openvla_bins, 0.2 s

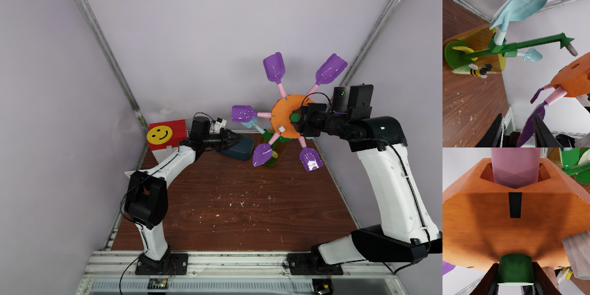R 267 -108 570, -28 -28 92, -5 96 28, 32. L 76 -35 714, 96 -4 28, 22 -50 -84, 36. Camera 800, -1 -64 -77

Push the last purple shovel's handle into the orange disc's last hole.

128 128 128 127 128 128 0 128 128 128 128 128 128 101
